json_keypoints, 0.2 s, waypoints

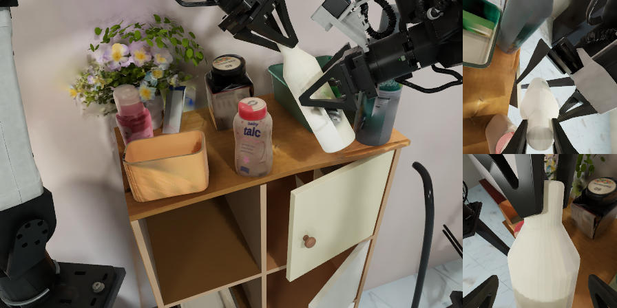R 278 -45 162, 13 87 -47, 96 -23 -16, 93. L 299 0 227, -4 -72 -70, -71 -47 52, 24. Camera -243 2 428, 79 13 -60, 12 -99 -6
{"right": {"points": [262.5, -149.9, 218.9, 223.4, -32.3, 171.5, 332.0, -58.2, 152.9]}, "left": {"points": [303.9, 85.6, 310.7, 283.4, -10.9, 238.7, 315.0, 9.9, 215.6]}}

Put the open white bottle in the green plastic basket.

{"right": {"points": [262.8, -147.8, 215.2, 223.0, -30.2, 167.9, 332.3, -56.3, 148.4]}, "left": {"points": [303.9, 85.6, 310.7, 292.1, -5.2, 232.4, 306.3, 4.2, 222.0]}}
